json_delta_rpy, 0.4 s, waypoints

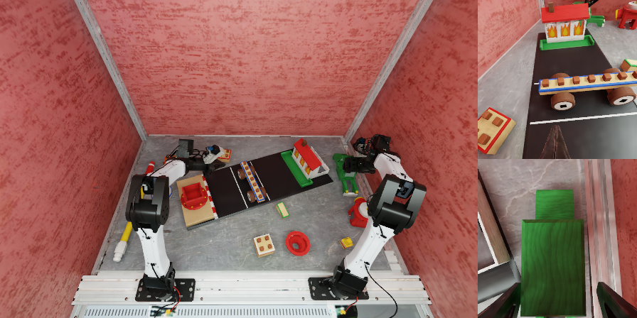R 475 -485 89, 49 -3 -87, -5 -100 1, 76. L 460 117 128, 28 -87 -41, -96 -28 -5, 0. Camera -119 58 886, 63 -1 -78, -1 -100 1

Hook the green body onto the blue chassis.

{"right": {"position": {"x": 4.6, "y": 1.7, "z": -1.8}, "rotation": {"roll": 0.3, "pitch": -0.6, "yaw": -0.5}}, "left": {"position": {"x": 0.0, "y": 0.0, "z": 0.1}}}
